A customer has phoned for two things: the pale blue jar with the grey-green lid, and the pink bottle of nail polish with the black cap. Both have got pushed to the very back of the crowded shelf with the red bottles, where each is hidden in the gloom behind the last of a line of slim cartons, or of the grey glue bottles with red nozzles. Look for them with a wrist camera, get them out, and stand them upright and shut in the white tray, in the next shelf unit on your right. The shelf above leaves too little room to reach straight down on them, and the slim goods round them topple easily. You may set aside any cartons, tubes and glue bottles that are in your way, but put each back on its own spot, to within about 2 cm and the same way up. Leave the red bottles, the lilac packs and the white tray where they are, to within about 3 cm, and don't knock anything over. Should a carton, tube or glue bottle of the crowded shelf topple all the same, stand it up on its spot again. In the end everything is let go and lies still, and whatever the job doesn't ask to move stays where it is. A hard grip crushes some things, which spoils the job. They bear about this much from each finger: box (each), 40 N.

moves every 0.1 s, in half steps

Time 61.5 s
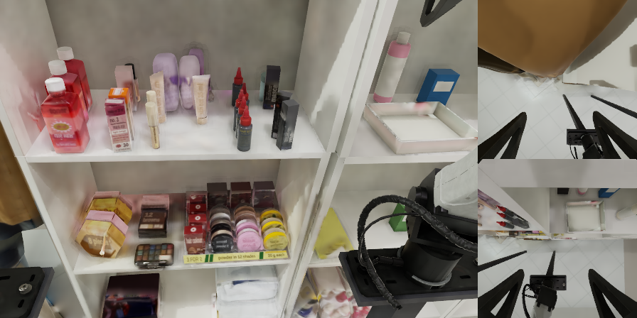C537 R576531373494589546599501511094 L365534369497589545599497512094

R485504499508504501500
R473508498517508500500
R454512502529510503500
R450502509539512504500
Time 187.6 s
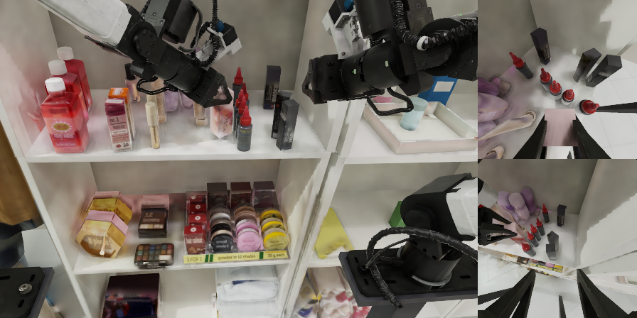C537 R537564386473557578595502532061 L495584405562562548560502420029

L500536496492508503500
L500522496495506502500
L501508496
L501500496498502499533
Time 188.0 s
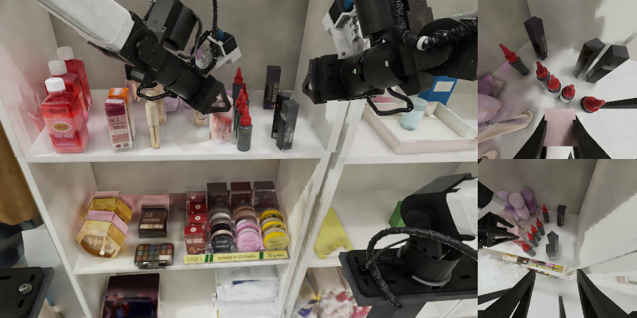C537 R537564386473557578595502532061 L495587405562564545558501418036

L501502498498502499533
L500502500497500501518
hold
hold
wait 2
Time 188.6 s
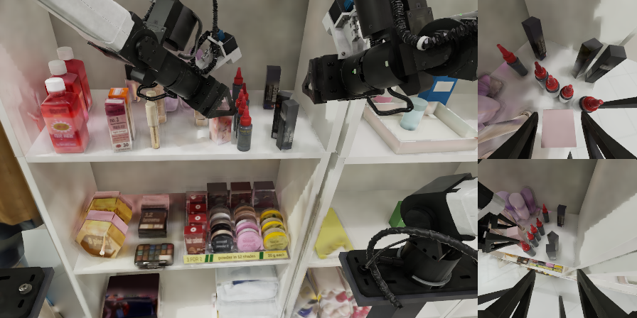C537 R537564386473557578595502532061 L495587405563564544557500418061

hold
hold
hold
L499496502
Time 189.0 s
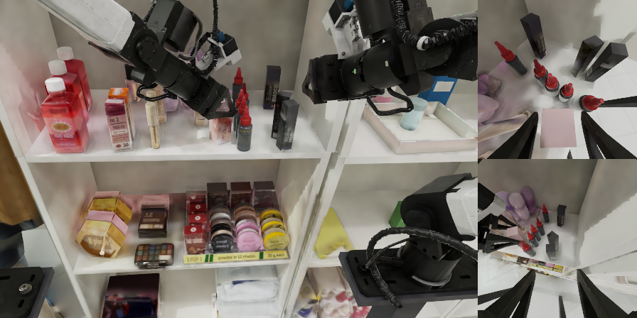C537 R537564386473557578595502532061 L495588405563565543557500418061

L499496502
L499496502
L499496502
L499496502
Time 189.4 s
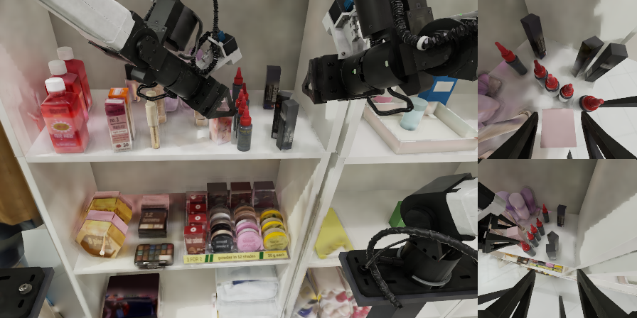C537 R537564386473557578595502532061 L495588405563565543557500418061

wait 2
L483476489503500499495
L467454474503500499495
L454434480509492493500
L447418488518484487500
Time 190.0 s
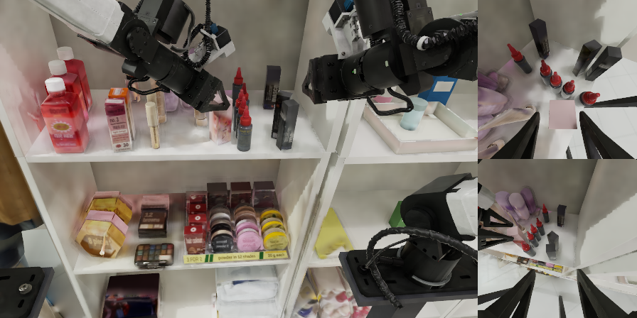C537 R537564386473557578595502532061 L491583404562564546559500419056

L449426493521478480500
L453442499522474476500
L447444505525470473500
L442434512531466469500
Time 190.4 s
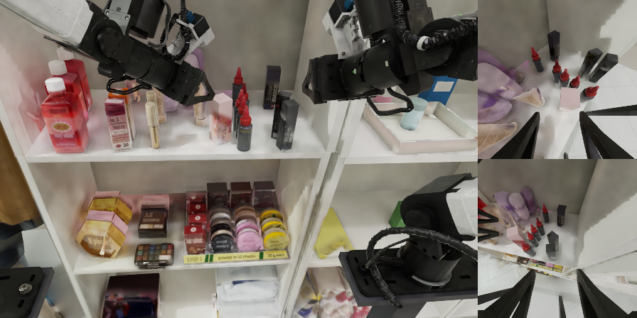C537 R537564386473557578595502532061 L483578403560556557568501427056

L431418525536462467500
L427408534541462464500
L445418531535472471500
L443434536531474475500
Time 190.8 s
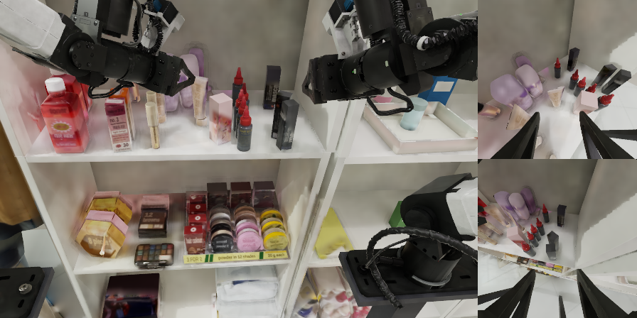C537 R537564386473557578595502532061 L473572407555542572579501439056

L438450538528474478500
L434460537526476482500
L434464543524478483500
L439464552523480485500
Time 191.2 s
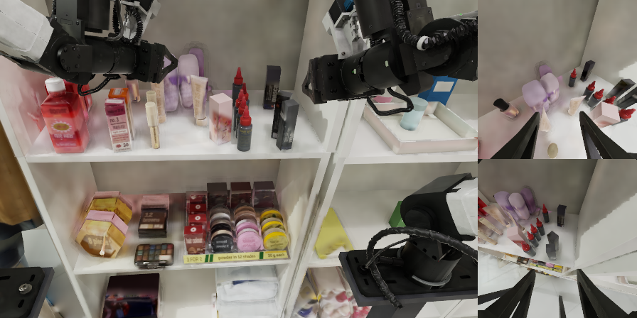C537 R537564386473557578595502532061 L463567414548532582586501449056

L441470559520482486500
L459474544517488489500
L459474546514488492500
L457472550511488494500
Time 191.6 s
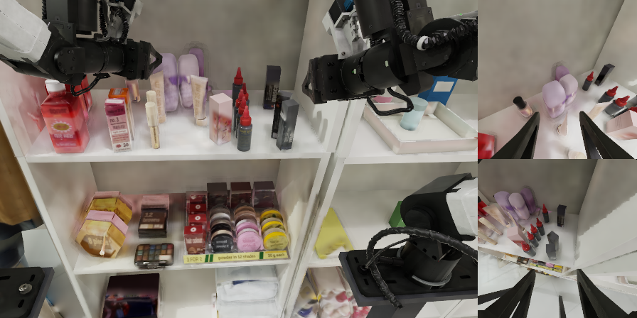C537 R537564386473557578595502532061 L454569422541530586590500457056

L444480558508484495500
L456486543507488494500
L458494544503488497500
L457496550500486500500
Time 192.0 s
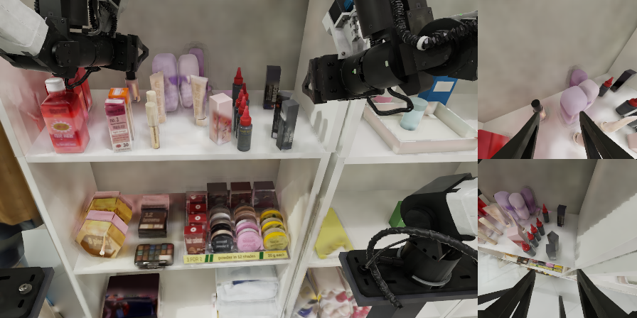C537 R537564386473557578595502532061 L445569430534529589594500465056

L447498561497482501500
L456502543497484501500
L460520543490484505500
L462536550483484506500
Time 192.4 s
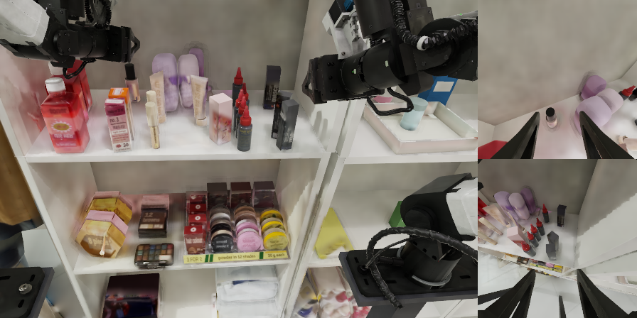C537 R537564386473557578595502532061 L439568437528530591596500471056

L469532542483488504500
L476536536483490506500
L487542529481494505500
L504546529481498505500
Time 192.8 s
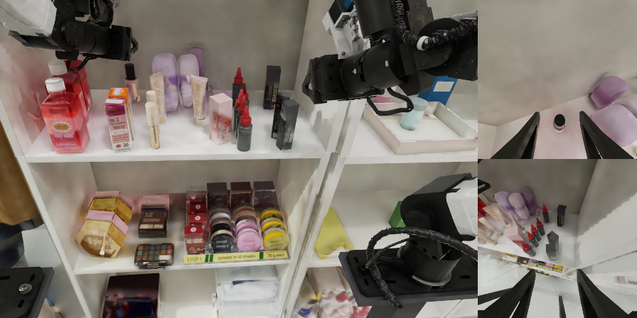C537 R537564386473557578595502532061 L436572445523538590597500475056

L512550520481500505500
L510540506485500505500
L509536499487502506500
L505532498492500505500
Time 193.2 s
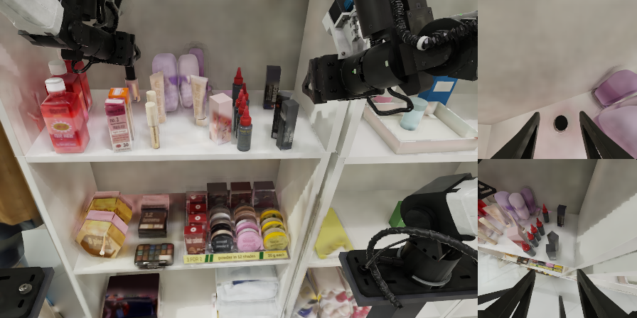C537 R537564386473557578595502532061 L436578447522546586597499476056

L505530498492500505500
L505530498492502505500
L505522498494502504500
L505518498
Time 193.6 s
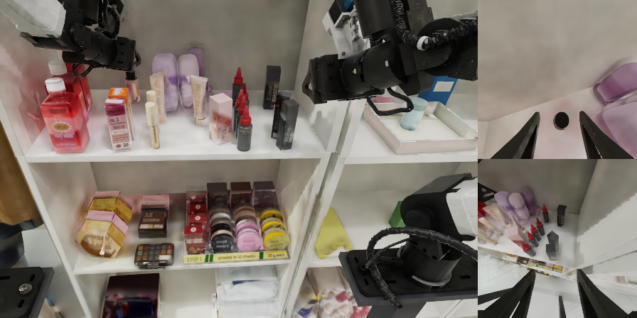C537 R537564387473557578595502532061 L436582446522550584597499476056

L507518498497502503500
L507522498
L508524497496502505500
L508520497
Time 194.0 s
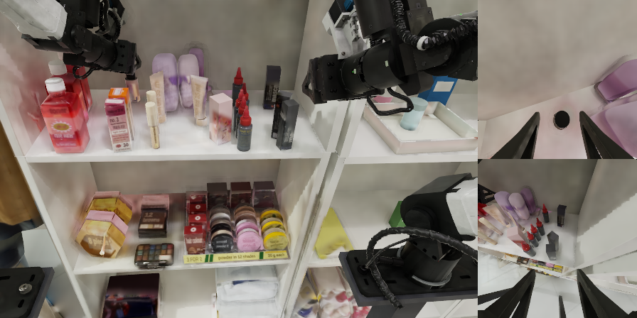C537 R537564387473557578595502532061 L436584446522551583597499476056

L508514497
L507510498
L507510498
L507510498
L504510500
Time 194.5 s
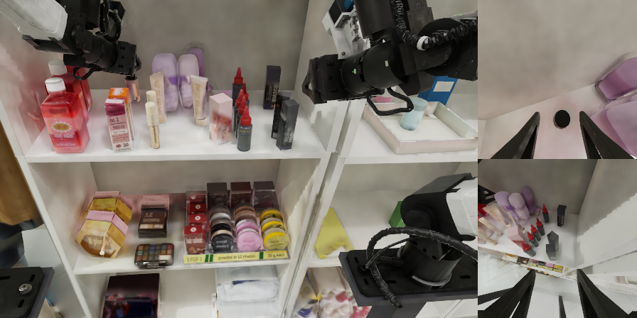C537 R537564387473557578595502532061 L436585446521552583597500475056

L503506499
L503502499
hold
L504500500
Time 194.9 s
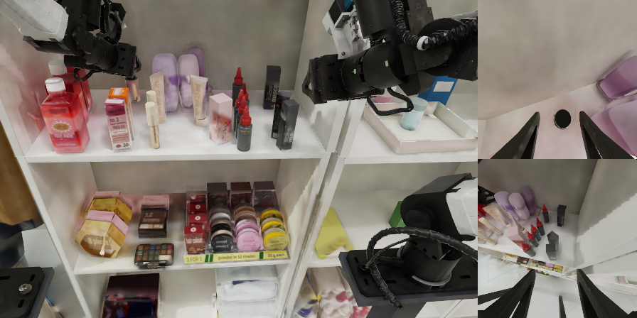C537 R537564387473557578595502532061 L436585446521552583597500475056

hold
hold
hold
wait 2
L499500504503494497500
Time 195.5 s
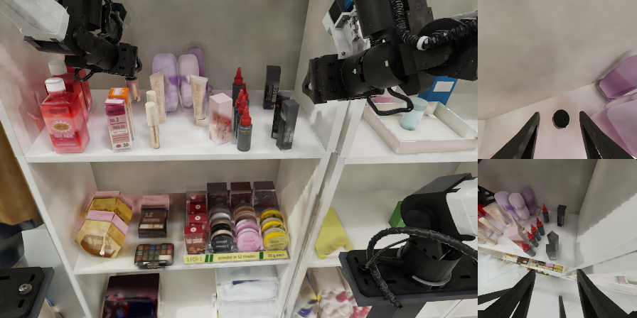C537 R537564387473557578595502532061 L436585446521552583597501475056

L500498506508486495500
L500506504507486494500
L499516497505488493500
L502528494495498496500
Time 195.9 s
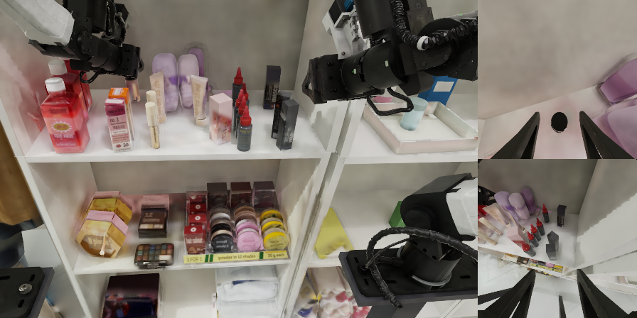C537 R537564387473557578595502532061 L437586447518551584598501479056

L505536493490506498500
L502540494485510501500
L498542493480510503500
L501534492480512503500
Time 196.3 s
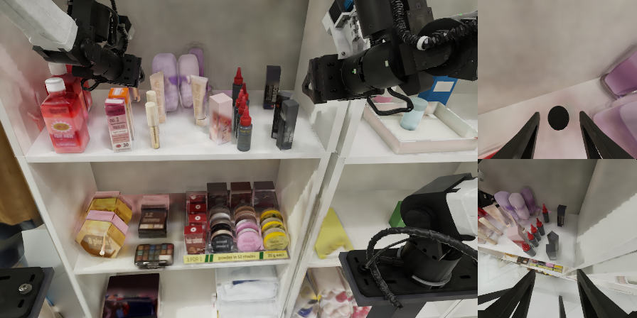C537 R537564387473557578595502532061 L437592446518555581597501477056

L504524491482510502500
L504514501491508501500
L504510512499506497500
L503518514499506497500
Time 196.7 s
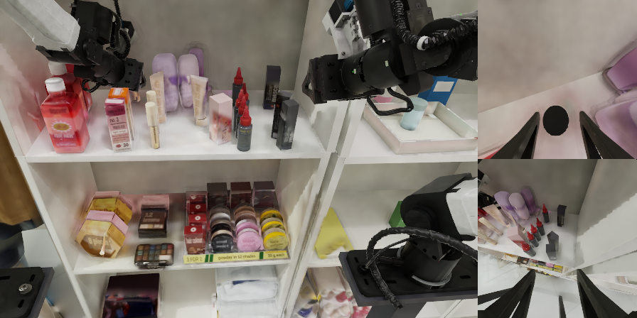C537 R537564387473557578595502532061 L437595445519560578597502475056

L504524512498504495500
L502518511500504496500
L502508511500504496500
L503494514504504495495
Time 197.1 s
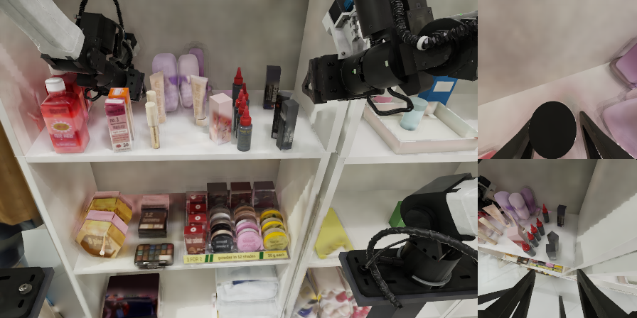C537 R537564387473557578595502532061 L437602444518564575597502475056

L503484514506504496495
L503482514507504494491
L503482514507504494491
L503482514506504496491
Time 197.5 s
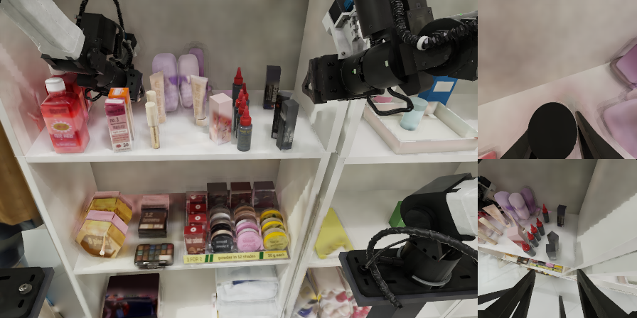C537 R537564387473557578595502532061 L437602445518564575597502475043

L503482514506504496491
L501484513506504496491
L499490508503502497491
L499496504501502498491
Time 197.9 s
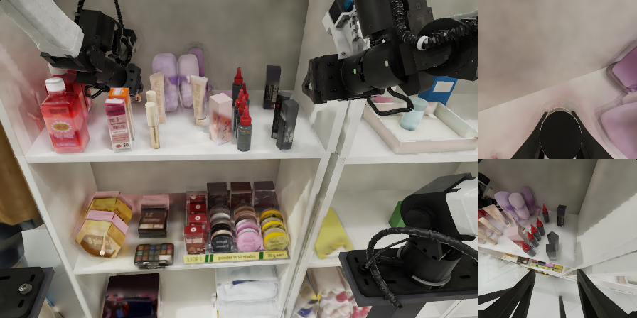C537 R537564387473557578595502532061 L438600446521562576596501473031

L499498502501502498491
L502500501500500500491
L500498500500500500495
L500500500500500500495
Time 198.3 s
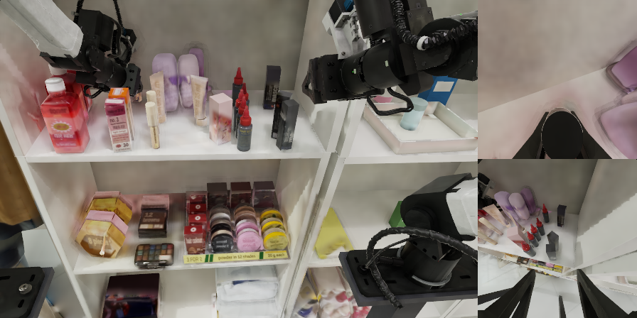C537 R537564387473557578595502532061 L438600446521562576596500473030

L501480487500494500495
L503460475500488500506
L504448478503488499500
L503436480507488498500
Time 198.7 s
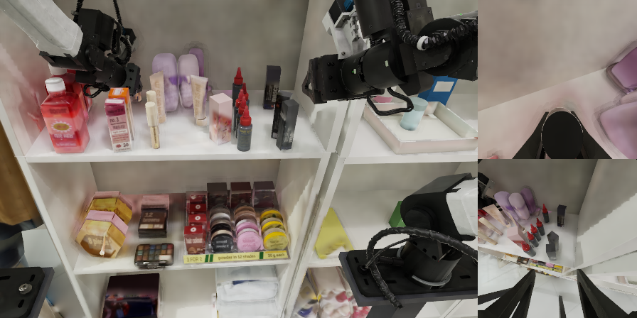C537 R537564387473557578595502532061 L438600446521562576597500474030

L505438482507490498500
L502452484505492498500
L498466482503492499500
L496474481502492501500
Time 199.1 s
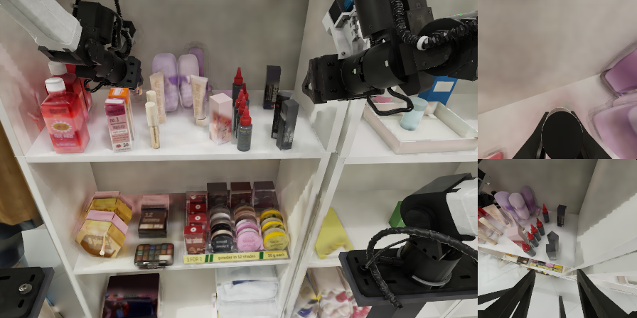C537 R537564387473557578595502532061 L438595446520559578597500475030

L496474481502492501500
L496472481502492501500
L498468489503494499500
L500472496
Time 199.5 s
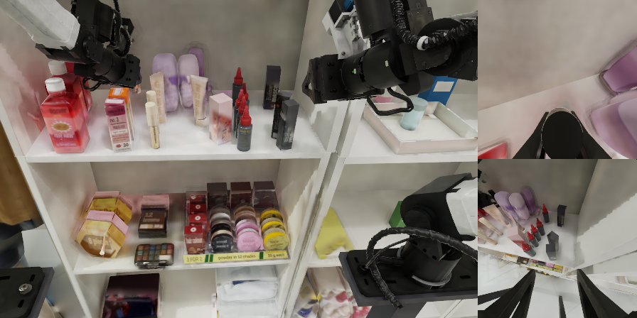C537 R537564387473557578595502532061 L438592445518559579597500477030

L499488497
L500506496
L500514494
L501512496
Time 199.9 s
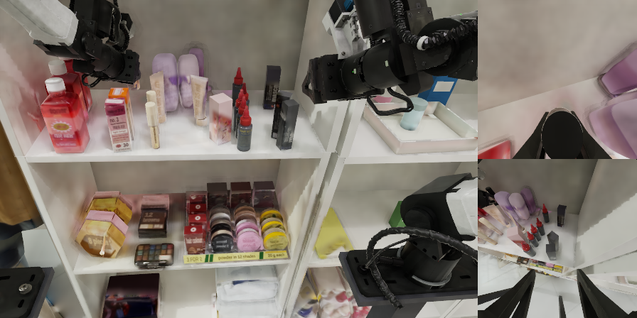C537 R537564387473557578595502532061 L438591444518558579598500478030

L501510498
L500506500
L500504500
L500504500
L500504500
L500504500
L500504500
L500504500
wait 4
L498484493506492500500
L496464483511484498500
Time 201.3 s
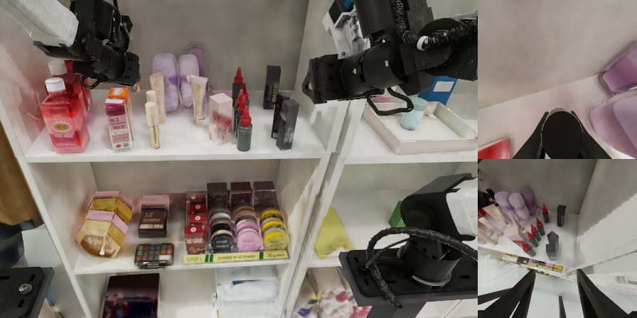C537 R537564387473557578595502532061 L438593443516560578598500479030

L490426475525476497500
L486374480541468492500
L487340473555466491500
L486336463561464491500
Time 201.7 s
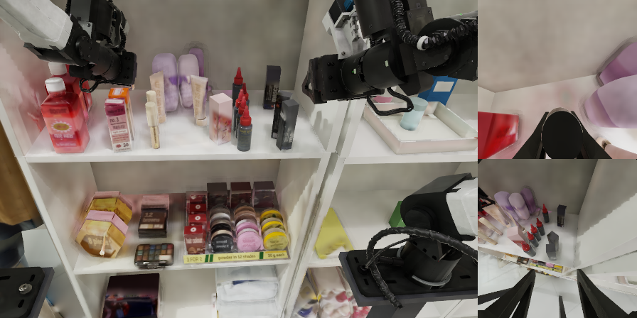C537 R537564387473557578595502532061 L437587436508555583599502489030

L495374445550470493500
L501412436538474495500
L503436443529478496500
L506448440520480497500
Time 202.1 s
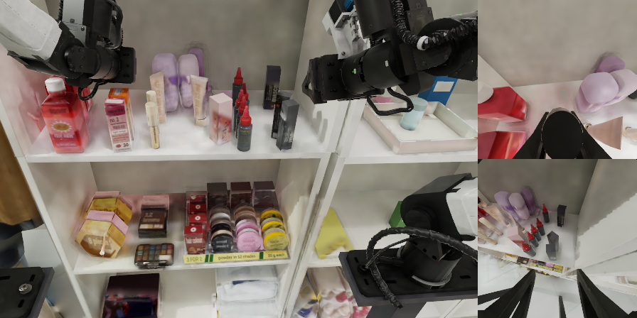C537 R537564387473557578595502532061 L439577423499542591600504499030

L511448438516482498500
L511448442514484497500
L520454441512486496500
L524466438505486498500
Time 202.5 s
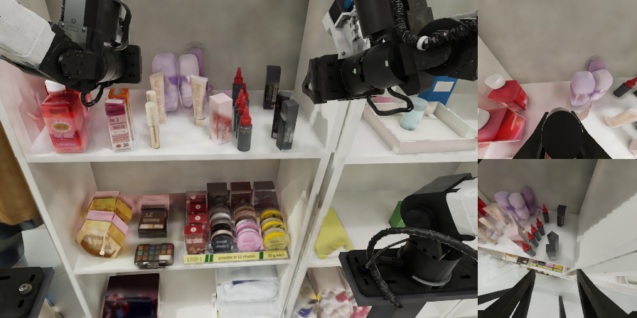C537 R537564387473557578595502532061 L445571413497537593600503502030

L542476447499486497500
L554478459496486494500
L536482478498484495500
L538488489497486497500
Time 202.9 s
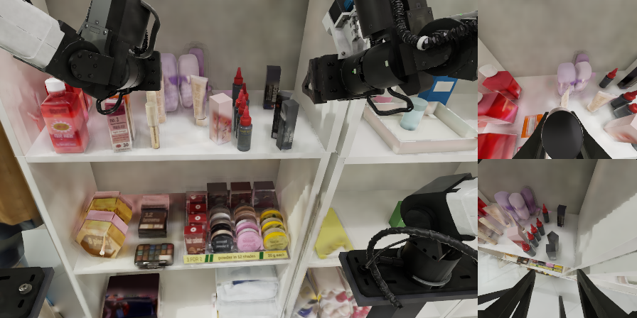C537 R537564387473557578595502532061 L455570405497539592600502502030

L545502494493488497500
L560520493487492499500
L545522496489494500500
L543528493489492500500
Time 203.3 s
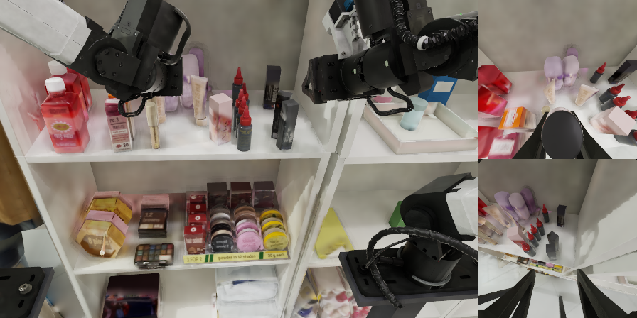C537 R537564387473557578595502532061 L465573403498544590600501501030

L545530494487490499500
L541522499490490498500
L543532493488492498500
L535542492487490499500
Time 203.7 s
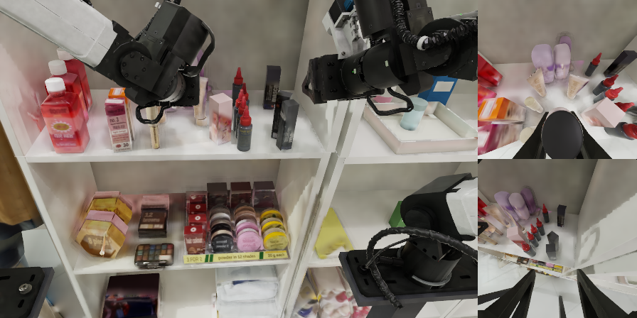C537 R537564387473557578595502532061 L472579401498550586600500502030

L533554491484490498500
L534560489481492499500
L522554493485492499500
L518550498487492499500
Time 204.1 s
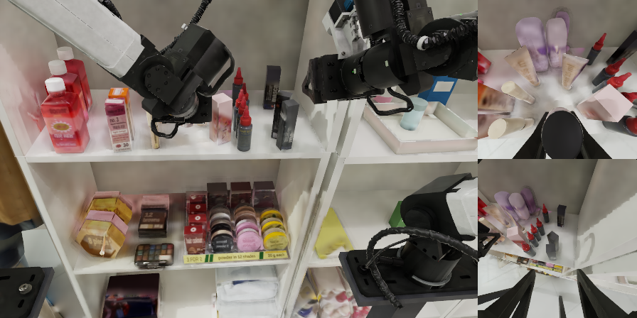C537 R537564387473557578595502532061 L476588399496557582600500505030

L513544501489492500500
L512540502491492501500
L512532507494494498500
L512528509497494497500
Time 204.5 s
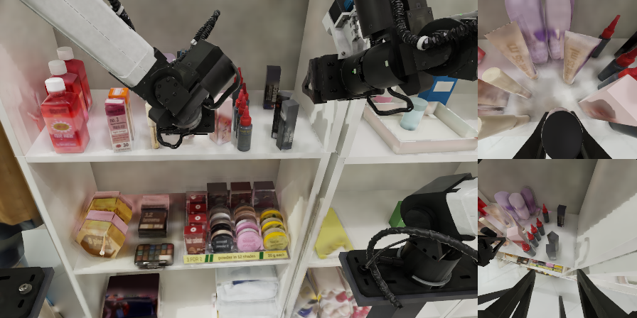C537 R537564387473557578595502532061 L477594398494561579600500507030

L510524506
L510520506499496497500
L510514508
L507514505
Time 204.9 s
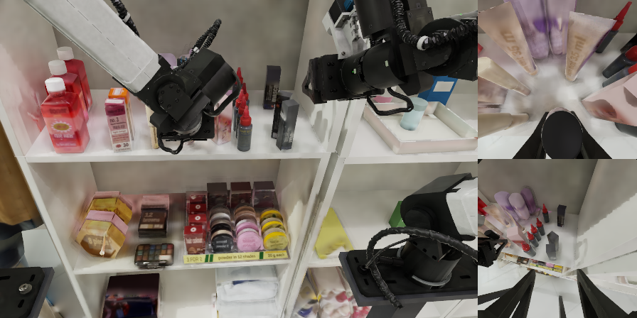C537 R537564387473557578595502532061 L477597398493562578600501509030

L505514504501498498500
L500518500
L497522497499500502500
L497522497
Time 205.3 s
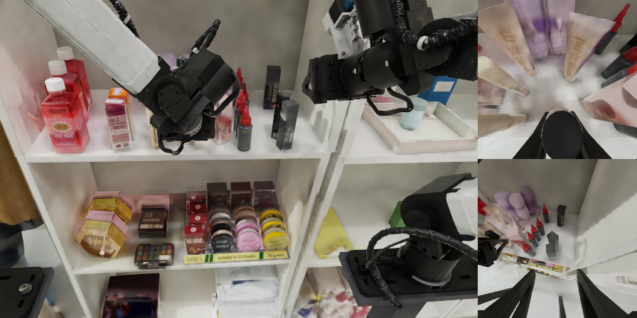C537 R537564387473557578595502532061 L477597398493561579600499509030

L499520497
L500516500
L500516500
L500516500
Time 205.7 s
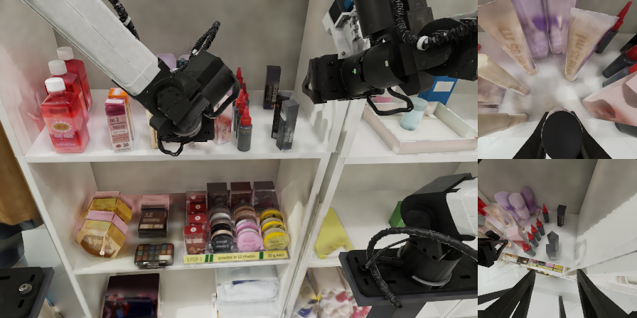C537 R537564387473557578595502532061 L477598398493562578600500509030

L500514500
L500508500
hold
hold
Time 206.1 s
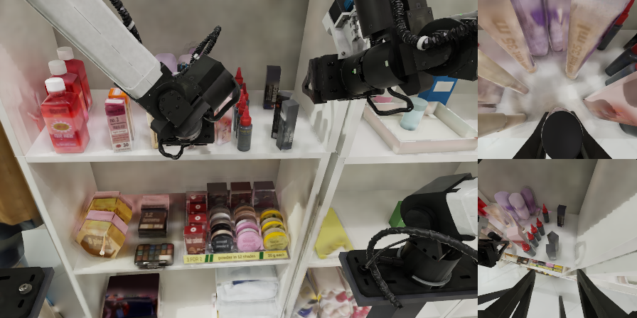C537 R537564387473557578595502532061 L477600398493562578600500509030

hold
L500500500500498500527
L500500500500498500527
L498500499500498500516
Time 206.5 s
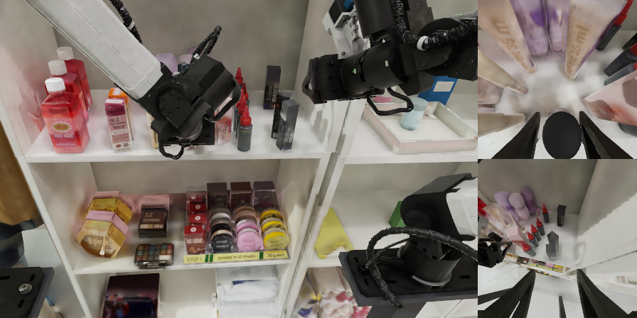C537 R537564387473557578595502532061 L477600398493562578600500509056

hold
hold
hold
hold
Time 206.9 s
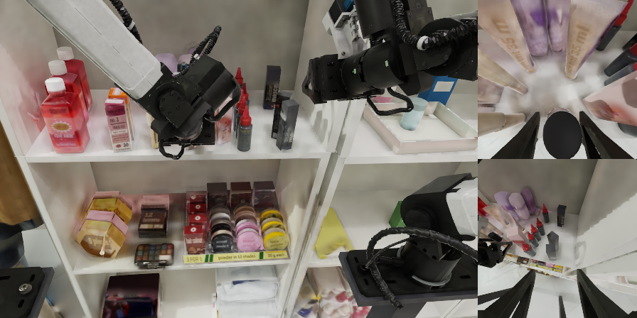C537 R537564387473557578595502532061 L477600398493562578600500509056

hold
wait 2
L493478480501498503505
L486458458502496505505
L499448442495512507500
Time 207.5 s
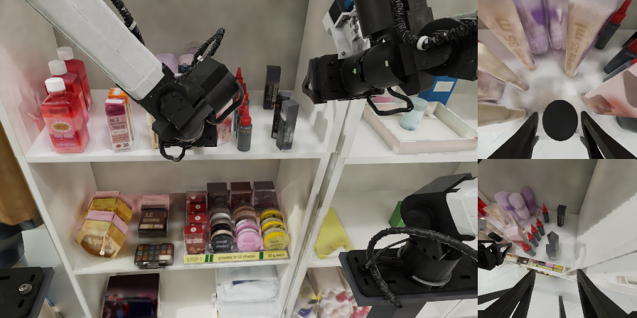C537 R537564387473557578595502532061 L478598395493562578600501509060

L510436435490528505500
L502434449488538504500
L498444461485546505500
L501448470489552506500
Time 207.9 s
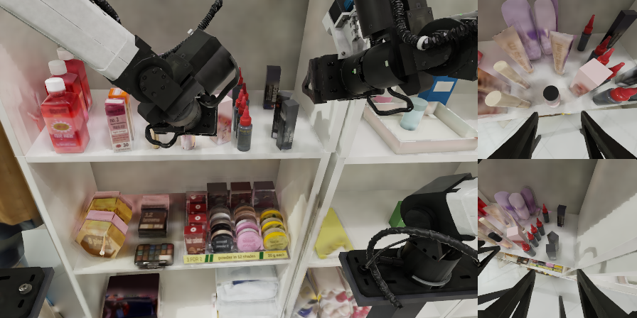C537 R537564387473557578595502532061 L480587389505563578600500494060

L510446478492558503500
L511448489495560502500
L516448493497562501500
L526442504505562498500
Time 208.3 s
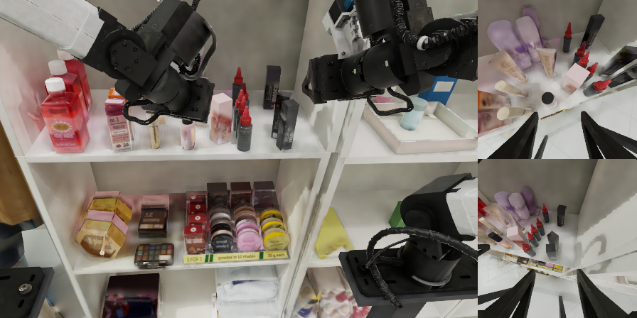C537 R537564387473557578595502532061 L480581389519565574597500474060

L537432510508562495500
L542454518508560495500
L546468524507558494500
L545466522510548491500
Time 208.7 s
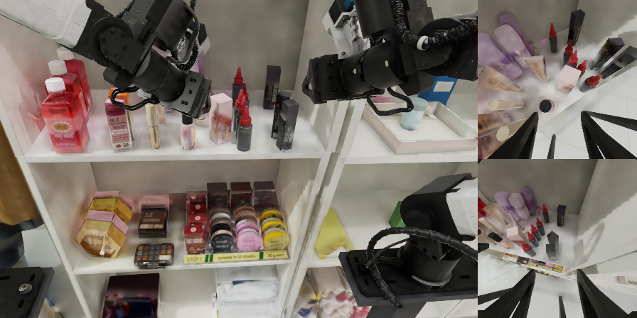C537 R537564387473557578595502532061 L481579391534567566588503452060

L544470525510544491500
L538474525510540491500
L532470523511532489500
L528470522509528488500
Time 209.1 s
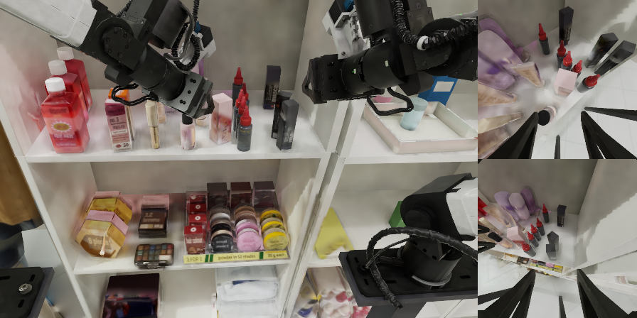C537 R537564387473557578595502532061 L483581394541568561581503441060

L528472517509526488500
L525476518508524490500
L524480516506522490500
L525480512506522490500
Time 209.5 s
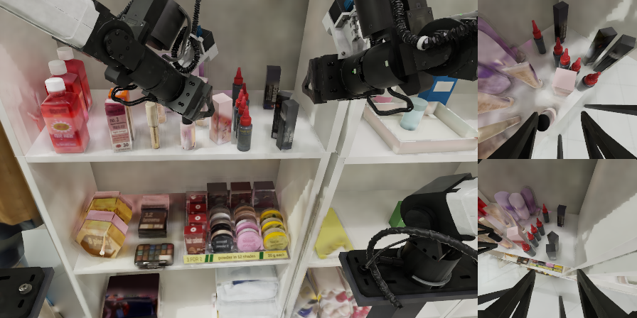C537 R537564387473557578595502532061 L483583395545569557577502437060

L526480510506520490500
L523480507506518490500
L521480506504516491500
L519482505504514491500
